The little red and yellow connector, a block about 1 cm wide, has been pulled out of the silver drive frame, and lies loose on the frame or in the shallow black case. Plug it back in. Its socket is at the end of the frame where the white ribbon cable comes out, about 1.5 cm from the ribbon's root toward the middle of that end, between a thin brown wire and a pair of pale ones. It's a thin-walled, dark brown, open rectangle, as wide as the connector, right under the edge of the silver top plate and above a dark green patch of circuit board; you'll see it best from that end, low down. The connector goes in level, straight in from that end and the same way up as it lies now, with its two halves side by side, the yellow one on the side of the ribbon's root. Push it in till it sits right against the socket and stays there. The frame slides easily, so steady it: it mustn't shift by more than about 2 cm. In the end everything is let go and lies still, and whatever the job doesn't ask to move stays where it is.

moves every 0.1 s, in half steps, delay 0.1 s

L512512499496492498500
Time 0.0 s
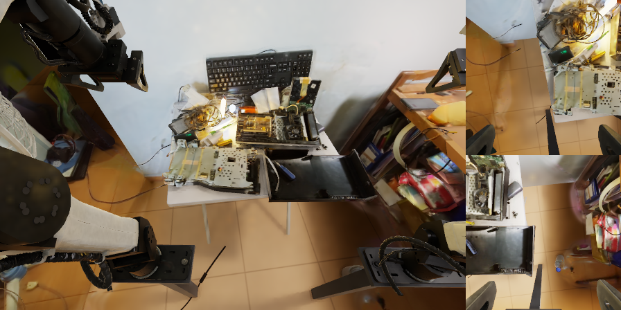C549 R613551345502589546600498500094 L441555352498589546600504498094

L524526497494484495500
L543546494489470493493
L553554493489458493493
L555552494491448493487
L549548493493440493490
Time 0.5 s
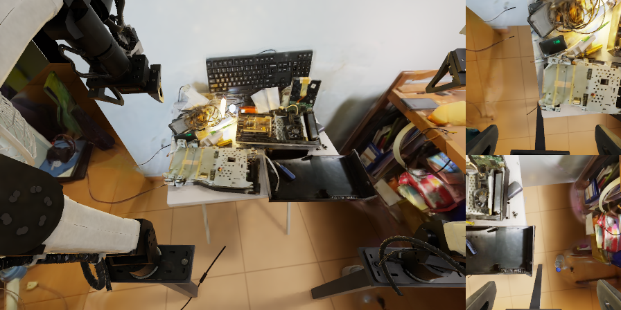C549 R613551345502589546600498500094 L450564351498593536600500506086

L545548495493436493486
L545550495493436493490
L547556497491436493486
L548564499487436493491
L550568499485436494486
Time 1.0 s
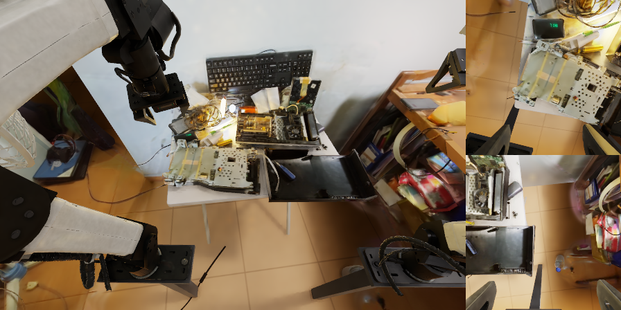C549 R613551345502589546600498500094 L462575349494596527593496536064

L553568497485438494490
L553566495486438495486
L553566495486438495491
L553568493485440494486
L555570492485440494490
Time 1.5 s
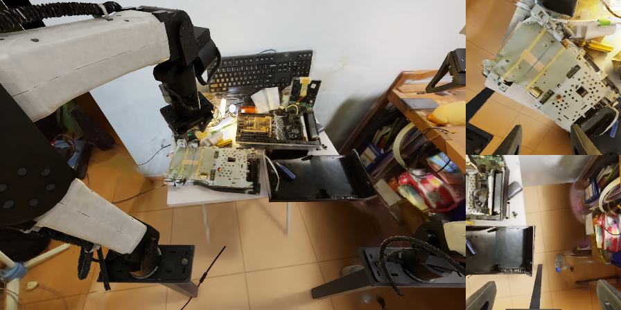C549 R613551345502589546600498500094 L473588348492599513577497564042

L556572488483442492490
L556572486483444490494
L537552488487458493500
L527550489486462495500
L519550488486466495500
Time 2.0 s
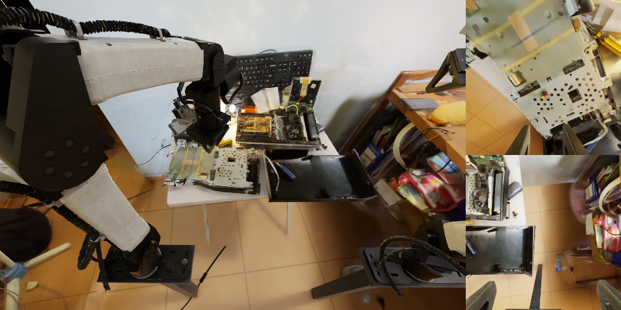C549 R613551345502589546600498500094 L483600347495600504554499584030

L516556486484468496500
L512546483486478499500
L510538485490484499500
L508532485492490501500
L504534484492494501500
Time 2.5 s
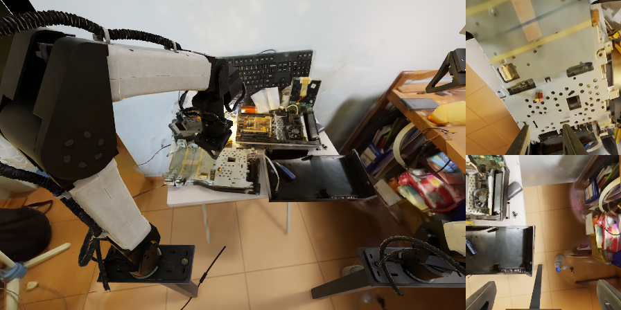C549 R613551345502589546600498500094 L485607347499600500541501591030

L504534484492496503500
L502532484492496503500
L502530484492496503500
L500530482492496503500
L500530482490496503500
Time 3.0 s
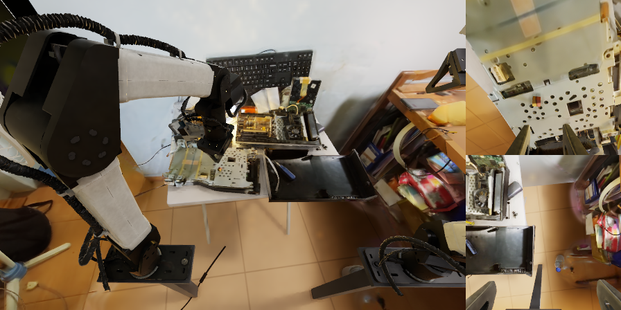C549 R613551345502589546600498500094 L486612347500600500539500592030

L500524482489498505500
L498518482491500505500
L496514481491500505500
L496512481491500505500
L494512481491500505500
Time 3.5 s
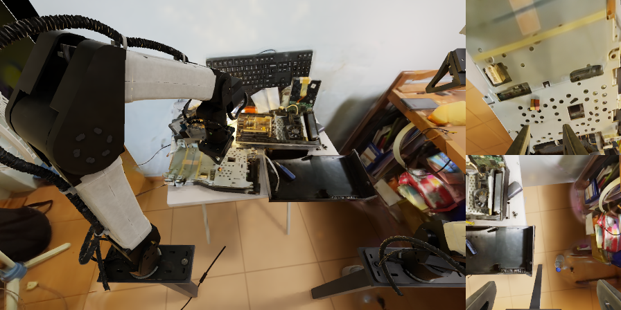C549 R613551345502589546600498500094 L487614347501600499538500592030

L494512481491500505500
L494510481491500505500
L494508483494498503500
L493504487494498503500
L493502489
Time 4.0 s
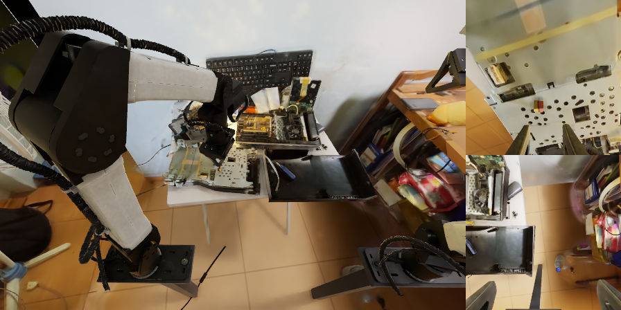C549 R613551345502589546600498500094 L487615346500600497538503592030

L497498494
L497498494
L498498496
hold
hold
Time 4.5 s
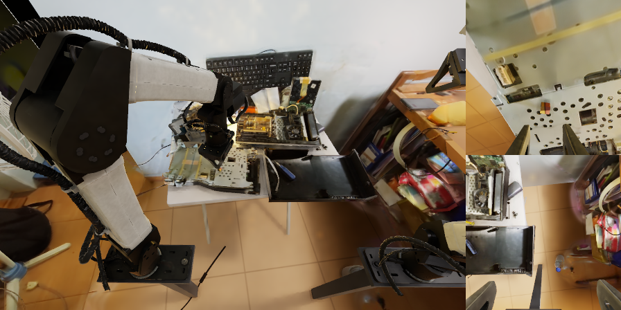C549 R613551345502589546600498500094 L486615345498600495537505593030

hold
L502498504
L502498504
L502498504
L502498504
L502498504
L502498504
L502498504
L502496504
L502496504
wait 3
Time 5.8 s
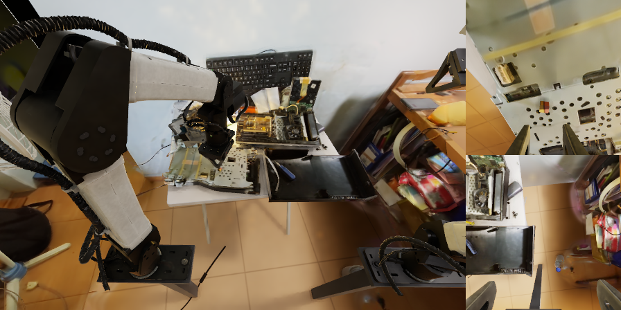C549 R613551345502589546600498500094 L486615345499600495537505593030

hold
L500508498500506500500
L500514498500510500500
L500524498500516500500
L500530498500520500500
L500534496500520500500
L502534498502518498500
L502532500504514498500
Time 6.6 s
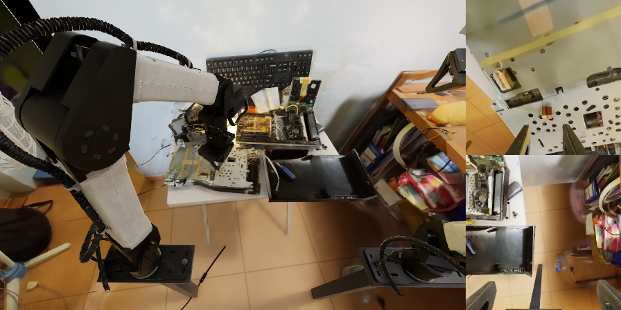C549 R613551345502589546600498500094 L486617344497600494543507590030

L504526502504512498500
L504526502504508498500
L504528502504508498500
L504524500502506498500
L504520500502506498500
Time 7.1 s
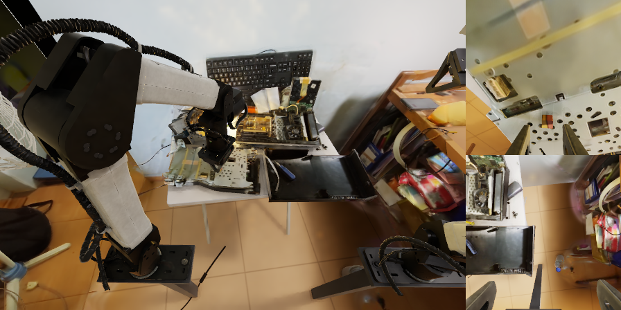C549 R613551345502589546600498500094 L486620344498600494546506589030

L504516502502506498500
L504514502504506498500
L502514500502506498500
L502514500
L502510500
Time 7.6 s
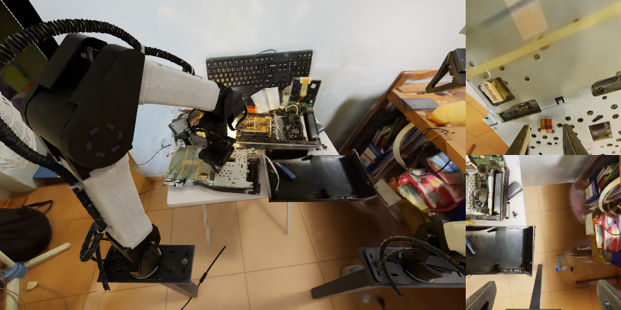C549 R613551345502589546600498500094 L486621345498600495547506588030

L502506500
L502504500
hold
hold
hold
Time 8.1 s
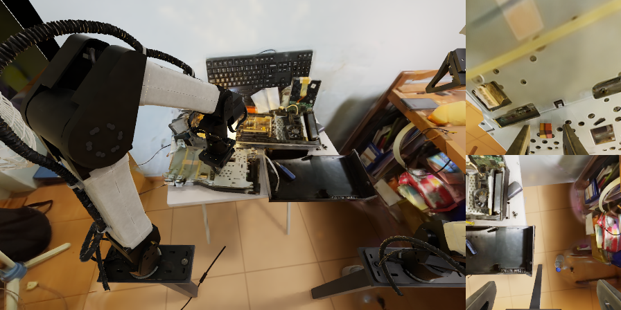C549 R613551345502589546600498500094 L486623345498600496549505587030

hold
hold
L500500500500498500471
L500500500500498500471
L500500500500498500490
L500500500500498500492
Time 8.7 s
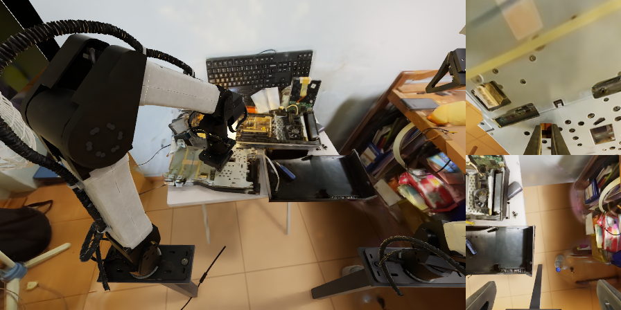C549 R613551345502589546600498500094 L487623345498600496549505587009

L500500500500498500492
L500500500500498500492
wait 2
L500488500
L500476500
L500476500500530500492
L500476500500560500492
L500476500500602500492
L502476502502634500492
L502476504502654498492
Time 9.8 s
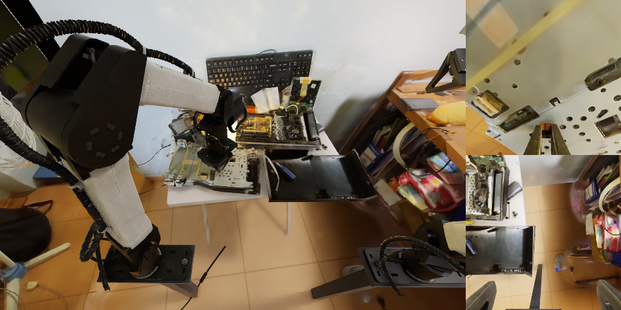C549 R613551345502589546600498500094 L487623345497600495571505570009

L502476504502664498492
L502476504502670498492
L501476506502672498492
L501476506502674498492
L501476506502676498492
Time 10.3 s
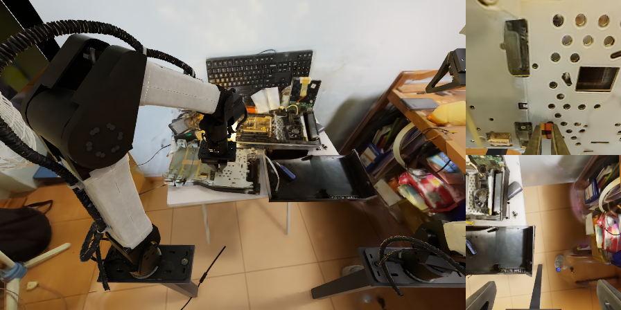C549 R613551345502589546600498500094 L490623344495600499598504482009

L503476508502676498492
L503476508502676496492
L503476508504674496492
L503478508504672496492
L501484508504624498492
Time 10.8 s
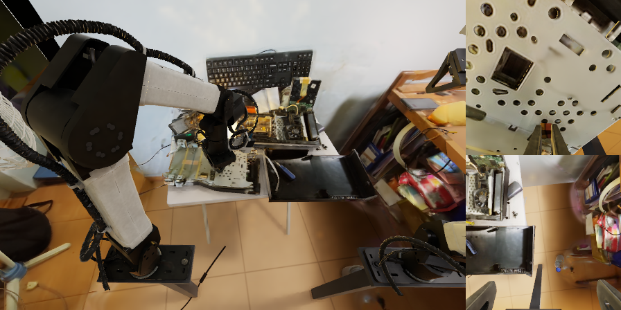C549 R613551345502589546600498500094 L492622341498600502536503407009

L501490508504578498492
L501492508504542498492
L501496508504524498492
L501500508504514498492
L501500508504508498492
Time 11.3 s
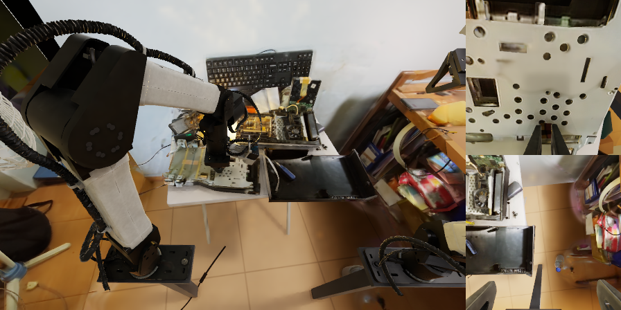C549 R613551345502589546600498500094 L491622340500600502496502400009

L501502508504506500492
L501500508504506500492
L501500508504506500492
L501500508504506500521
L501500508504506500521
L501500508504504500517
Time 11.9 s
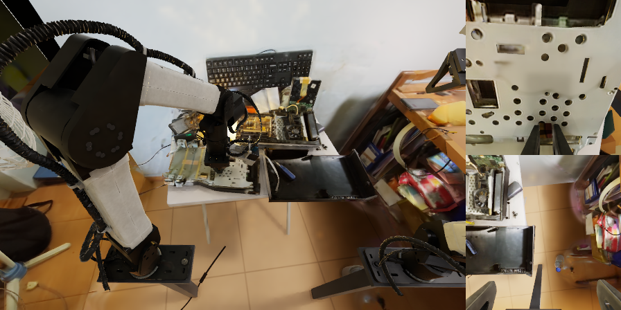C549 R613551345502589546600498500094 L492622340500600502495502400020

L499500510
L497500506
L498500504
hold
hold
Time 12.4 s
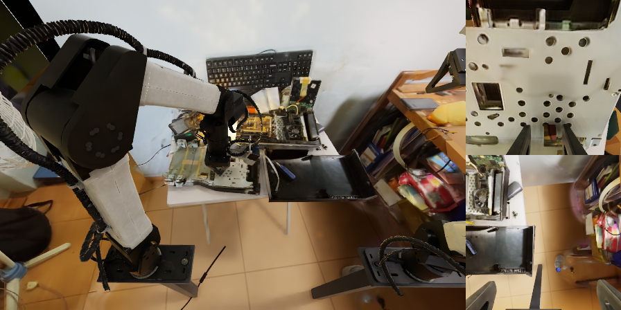C549 R613551345502589546600498500094 L492622341500600504493504400028

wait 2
R474510499500492500500 L498486500
R448520499500482500500 L498470500
R426528498502474500495 L498456500
R418524497506472501495 L496440500
R420518500508474501500 L494430499
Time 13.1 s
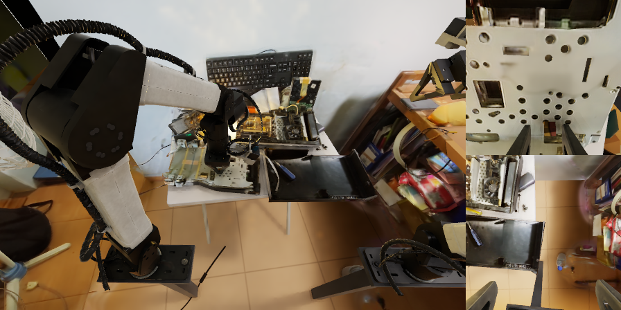C549 R605556344496590543599499512091 L492621341500600504493504400028

R449508503510486501500 L494440497
R449510507508486501492 L484444496500492498500
R441514506508484501492 L476448498500482498500
R421520504508476501500 L470446499502474498500
R445512502508486501500 L478450500502478496500
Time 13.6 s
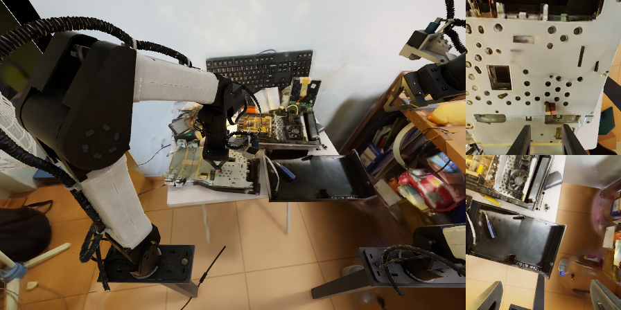C549 R591561343488590542596499529082 L490616341499600502495502400028

R449510505510488501492 L478454500504472496500
R441512506510484501492 L476458501502468496500
R423520502508476503500 L472458503504460498500
R445512504508484503500 L478462500502468498500
R447514509508486503492 L478462500504468498494
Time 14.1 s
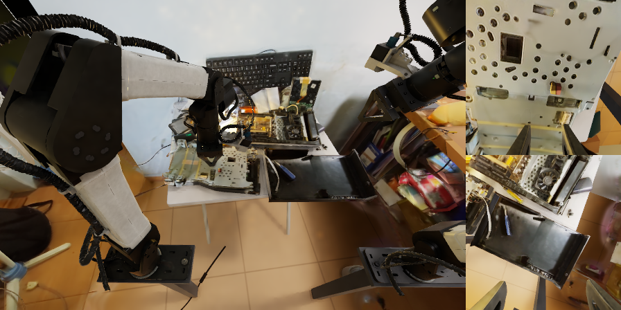C549 R578566342481590540589499545074 L486614343498600502510502401028

R437518509506484503492 L476460499504464496494
R417528507506476503500 L470458501504460496500
R441522510504484502500 L476462499504468496500
R440526512504486502493 L476466496502468498500
R434524511504482502493 L476466496502466498500
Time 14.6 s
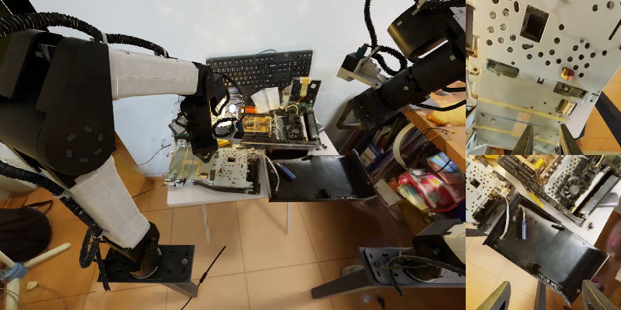C549 R566570341474589538582499557065 L482612344498600503527503404024

R415532507504476502500 L470464497502460498500
R437526507502482502500 L476466496502468498500
R437526507504482502492 L476464496502466498493
R429524507504478502492 L474464495502464498493
R411532505504472502500 L470462499504458498500
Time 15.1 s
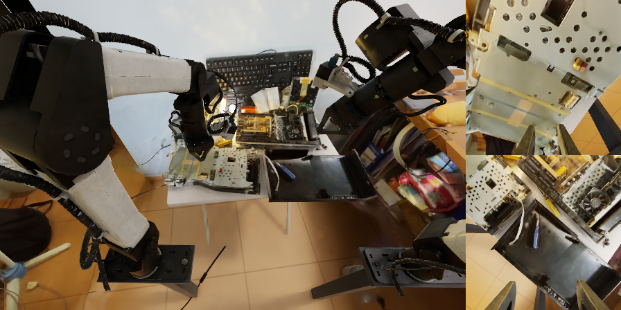C549 R554574342469588535574499567055 L477611345497600502543503410019

R433528505502478502500 L478464498504468496500
R433524507504478502492 L478464498504468496500
R425520504504474504492 L476464498504466498500
R407528500504466504500 L470462499504460498500
R425518502503474506500 L478464498504468498500
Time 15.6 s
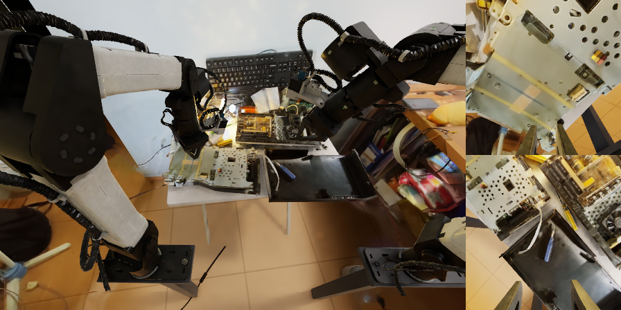C549 R542581341467589530564498577045 L473610347496600501558503419017

R421508504505474509493 L478462500504466498493
R413502505507470511493 L476462499504464498493
R395508503505464511500 L472460501506460499500
R417504503503472510500 L478462502506468497500
R417504503503472510492 L480460502506468497500
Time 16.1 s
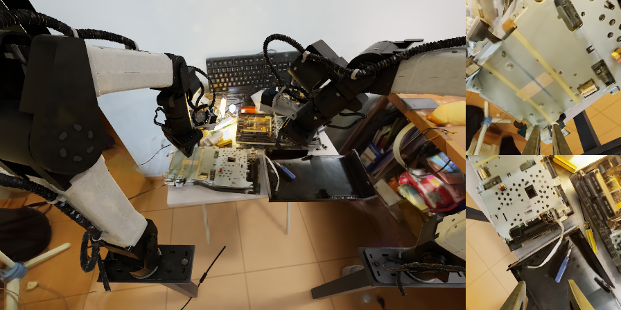C549 R529588341463590524550498587039 L468609347496600500572503431011

R413502503505470511492 L478460502506464499500
R395508501505464511500 L474458501506460499500
R418506497503472510500 L480460500506468499500
R418508495501472510500 L478460500506468499500
R414508497503470510500 L476460501506464499500
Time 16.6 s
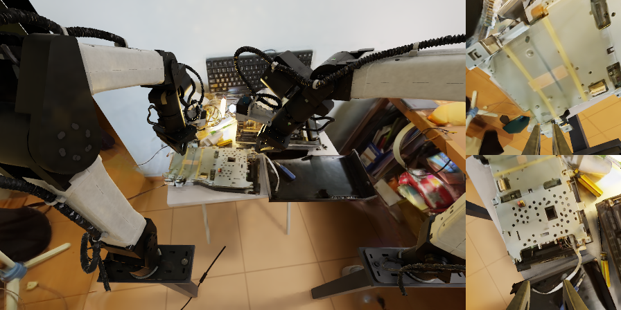C549 R517593341459590518536498593031 L463608349496600499583503444011

R394512497503464510500 L472458503506460499500
R418512493501470508500 L480460502506468499500
R422520492499470508500 L476460501506462499494
R424522494499468508500 L468458501506454499494
R432516495501474508500 L472460501506460499500
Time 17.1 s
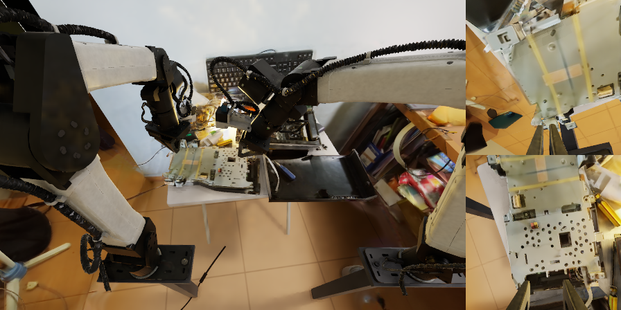C549 R504597342456589512522498598031 L458606350495600499592504460003

R439530490499476508500 L472460501506460499500
R449532487499480508500 L476460499506462499500
R447532492499480508500 L474460499506460499500
R454522495499484508500 L480462500506468499500
R458516496499488508500 L486464499504472498500
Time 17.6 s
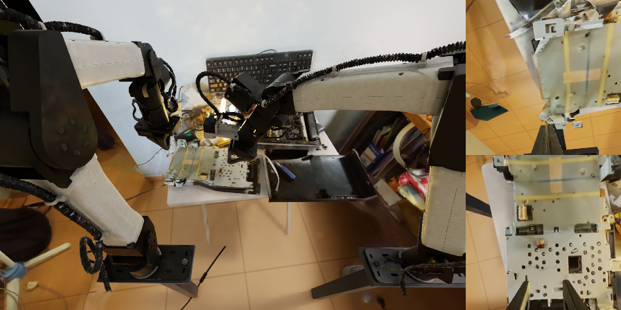C549 R497605341456589507511498599031 L452605351495600498598504481001

R460510494501490510500 L488464499504474498500
R460512494501492510500 L486466499504476498500
R462514494499492508500 L486468497504476498500
R467520492497494506500 L488470497504478498500
R469520493497494506500 L490470497504480498500
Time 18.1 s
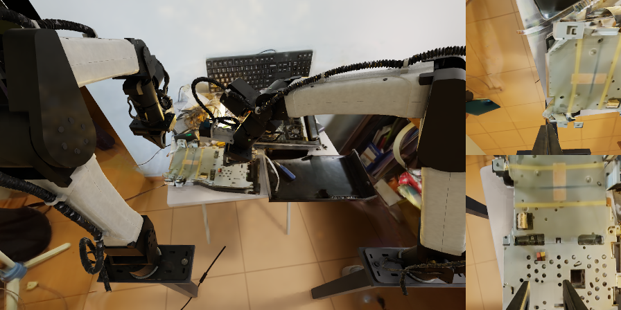C549 R494608341454589507509497600031 L449603352495600498600504492001

R467516492497494506500 L490470499504480498500
R469514493499494508500 L490470499504482498500
R471510493497496508500 L494470499504484498500
R475504493497496506500 L496472498504488498500
R479506494497496506500 L498474498504490498500
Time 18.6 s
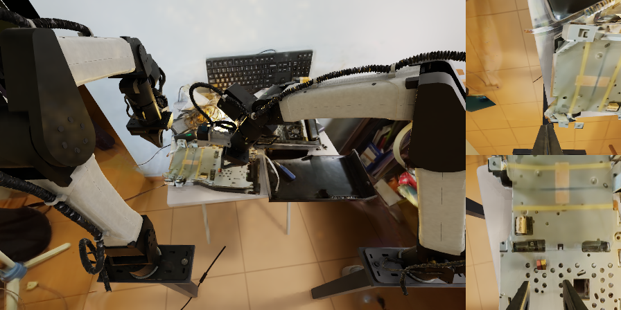C549 R492610341454588507509497600031 L447603352495600498600505498001

R481506492498496504500 L498474498504492498500
R481506492498496504500 L498474498504492498500
R481506492498496504500 L500476498504494498500
R483504492498496504500 L500482496
R486498497 L502488496
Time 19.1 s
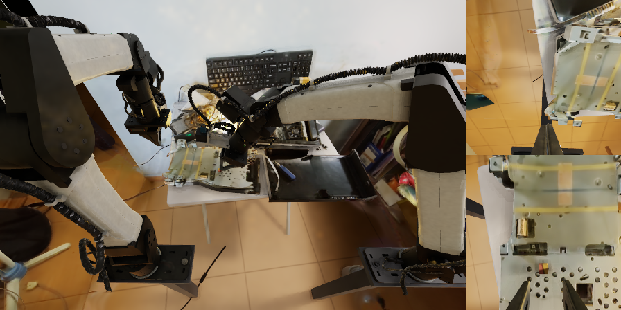C549 R491612341454588506508497600031 L446601352495600499600505502001

R490492499 L502494498
R494492501
hold
hold
hold
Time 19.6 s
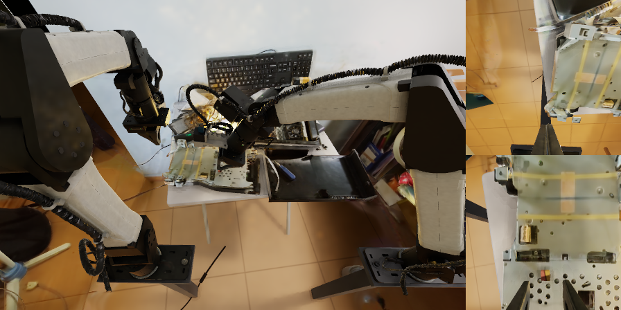C549 R490611340452587505507498600031 L446599351495600499600505503001

R502508500
R504514500
R504522498
R506530499
R511536495
R515542493496500496500
R517544492495500493500
